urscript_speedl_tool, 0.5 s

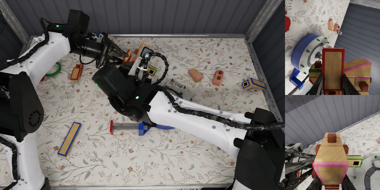R -11 490 382, 15 35 93, 90 33 -27, 31. L -59 526 445, 90 43 3, 41 -88 26, 31. Camera 709, 1 87 49, 100 -2 0

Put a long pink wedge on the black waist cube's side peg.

speedl(in_tool([-0.016, -0.031, -0.024, 0.03, -0.01, 0.01]), a=5) # right
rq_move(255) # right
speedl(in_tool([0.031, -0.010, 0.000, 0.06, 0.12, 0.06]), a=5) # left
rq_move(255) # left
